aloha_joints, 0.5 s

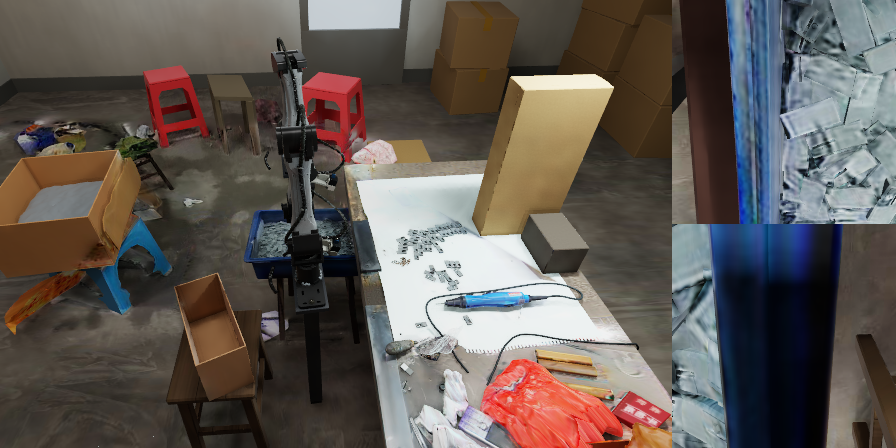R joints 91 108 18 6 4 98, 7 -123 134, 7 11 -99, -12 -99 -11, 14. L joints -82 91 24 -23 -4 -76, 37 134 191, 7 0 -100, -11 -99 0, 47. Camera -40 -1077 1091, 11 76 -64, 99 -15 0
[-1.428, 1.581, 0.424, -0.399, -0.071, -1.321, 0.50, 1.594, 1.893, 0.314, 0.110, 0.068, 1.710, 0.15]

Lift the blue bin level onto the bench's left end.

[-1.432, 1.581, 0.417, -0.392, -0.086, -1.325, 0.51, 1.600, 1.966, 0.335, 0.097, 0.092, 1.719, 0.00]
